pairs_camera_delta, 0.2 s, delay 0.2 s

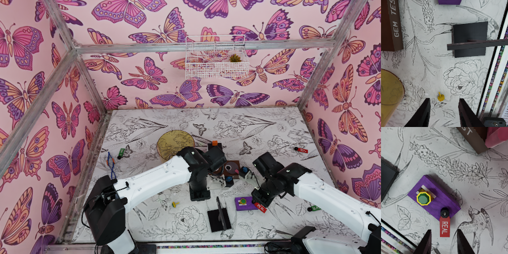R 260 270 803, -13 53 84, 68 -57 47, 30. L 39 243 757, 13 61 78, 8 78 -62, 36. Camera 887, -2 -64 -77

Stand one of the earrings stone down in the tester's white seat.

R: grip=+1 | L: position x=-55 y=+1 z=+16 rotation rx=-4.0 ry=-18.0 rz=+2.2 grip=+1
